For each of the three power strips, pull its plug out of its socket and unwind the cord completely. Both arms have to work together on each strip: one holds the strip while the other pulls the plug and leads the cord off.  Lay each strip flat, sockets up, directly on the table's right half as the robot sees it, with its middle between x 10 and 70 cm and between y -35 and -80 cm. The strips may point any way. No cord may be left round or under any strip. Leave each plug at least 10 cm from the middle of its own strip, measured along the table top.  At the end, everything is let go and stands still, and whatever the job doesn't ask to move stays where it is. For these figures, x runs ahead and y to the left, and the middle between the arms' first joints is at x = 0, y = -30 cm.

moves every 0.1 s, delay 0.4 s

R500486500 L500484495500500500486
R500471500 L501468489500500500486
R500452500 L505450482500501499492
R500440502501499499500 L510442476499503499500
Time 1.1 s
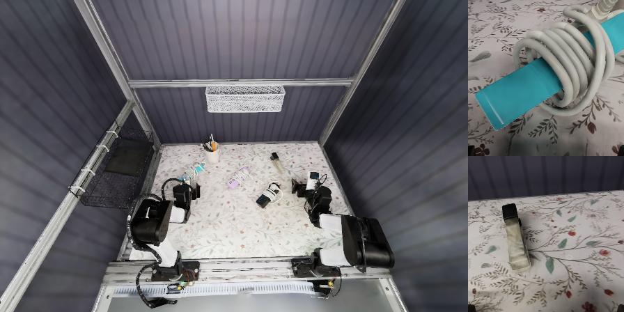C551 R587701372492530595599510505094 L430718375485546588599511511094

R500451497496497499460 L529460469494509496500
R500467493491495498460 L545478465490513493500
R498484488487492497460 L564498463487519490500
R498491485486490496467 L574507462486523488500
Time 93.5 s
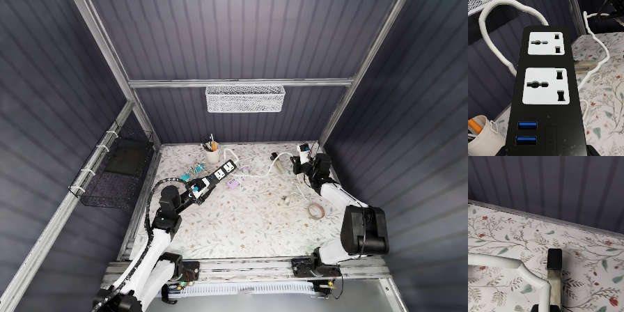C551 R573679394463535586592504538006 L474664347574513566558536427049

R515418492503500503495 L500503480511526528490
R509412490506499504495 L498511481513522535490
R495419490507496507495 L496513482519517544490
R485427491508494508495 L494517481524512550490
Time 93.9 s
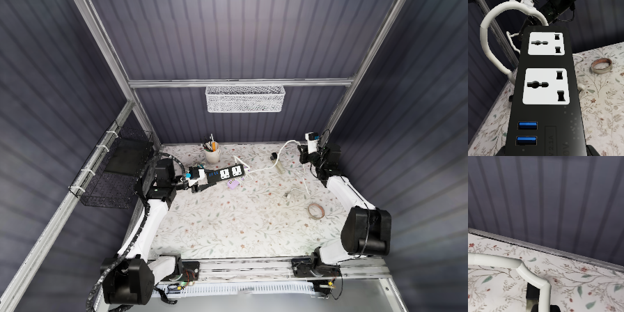C551 R581661400469528591595500532006 L479652345596516524517537409049

R475438493508492509495 L490523482524504551490
R471443495509492509495 L485525492523495550490
R484455499509495508495 L481517501519482537490
R501464503507498507495 L480511508516472524490
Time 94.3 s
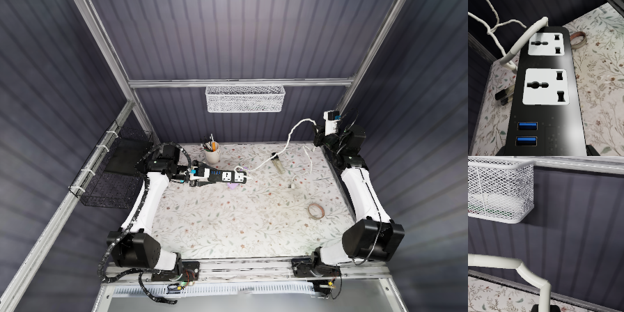C551 R587628399471513595596497529006 L481652344591540510488549414049

R529473508506504505495 L480507513509460505490
R550476509506508504495 L483503517505452491490
R559479508505510504495 L487497519503451482490
R557480507506510504495 L490491521503452478490
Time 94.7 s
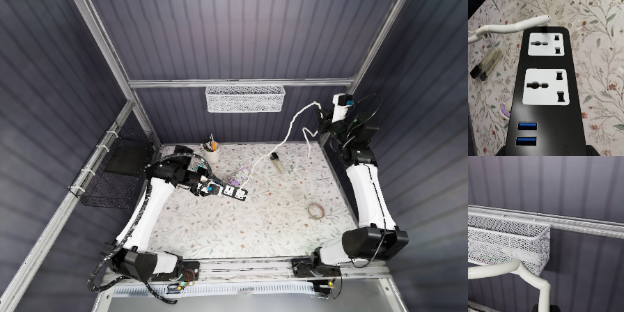C551 R581605396466496594594499534006 L482659336569570516466552422049

R547482506505508503495 L491486522503456479490
R540485506505507503495 L491486522503460481490
R525492506503504502495 L489486522504469487490
R512499506 L488486521506477493490
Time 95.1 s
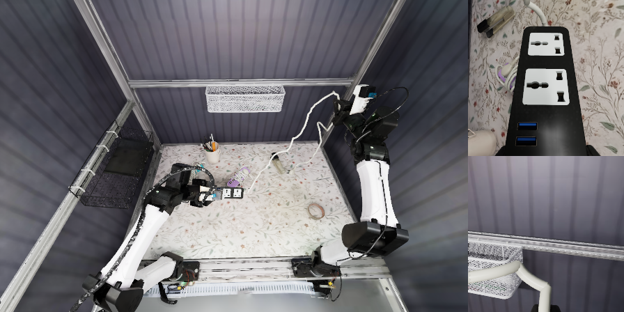C551 R597595397476488596597501524006 L480665334563567539499551414049

R504504506 L487488520506483497490
R501505506 L488488517507488500490
R501506507 L489488515508490500490
R501506507 L490488514508491501490
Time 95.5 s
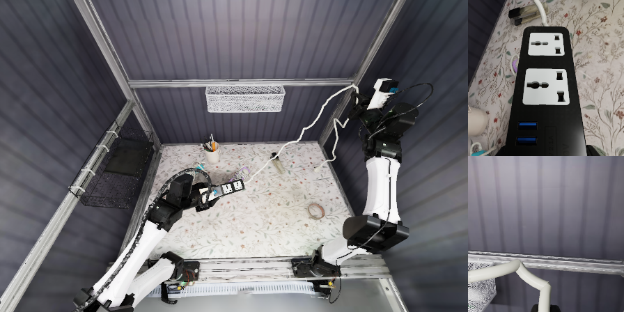C551 R609589397484483597599501516006 L481664335561558554531545416049

R501506506 L491489512508493501490
R501506505 L493490510506495501490
R500503502 L496492507505497500490
L499494504503499500490
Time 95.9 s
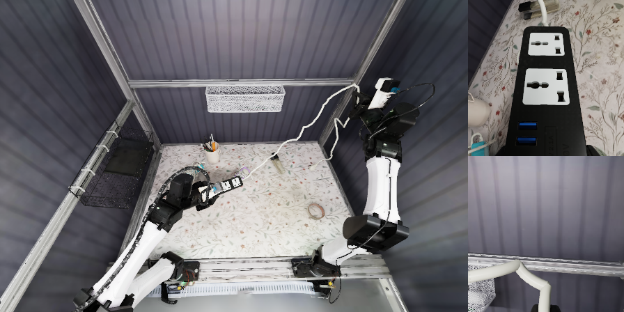C551 R610589397484482597599501516006 L479664337558558558537544418049

L500495502
L501496500
L501496500
L501497500
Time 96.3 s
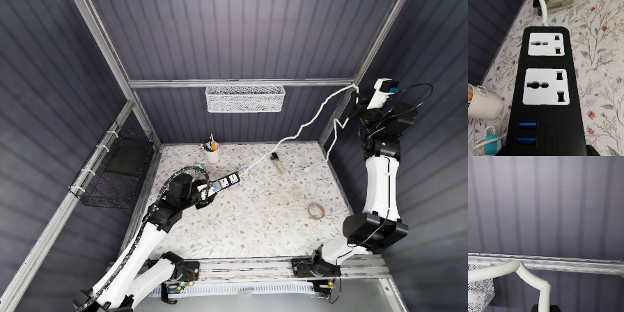C551 R610590398484482597599502516006 L477663339554556563541548422049

L501497500
L501497500
L501497500
L501497500
